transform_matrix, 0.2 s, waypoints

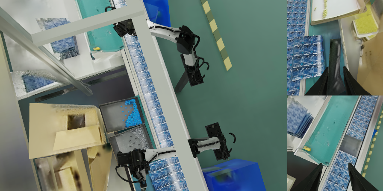R 340 -551 181, 22 -53 -82, -91 -41 3, 61. L 484 269 132, 12 63 -76, 99 -8 9, 34. Camera 414 100 1706, -5 -15 -99, -95 30 0
right matrix: 0.347 -0.912 0.217 0.340 -0.740 -0.408 -0.535 -0.551 0.576 0.025 -0.817 0.181; gripper: 0.061
left matrix: 0.005 0.992 0.124 0.484 0.768 -0.083 0.635 0.269 0.640 0.092 -0.763 0.132; gripper: 0.034

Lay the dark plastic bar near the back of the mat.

right matrix: 0.347 -0.913 0.217 0.340 -0.740 -0.408 -0.535 -0.551 0.577 0.025 -0.816 0.181; gripper: 0.062
left matrix: 0.006 1.000 0.022 0.479 0.712 -0.020 0.702 0.289 0.702 0.011 -0.712 0.102; gripper: 0.028
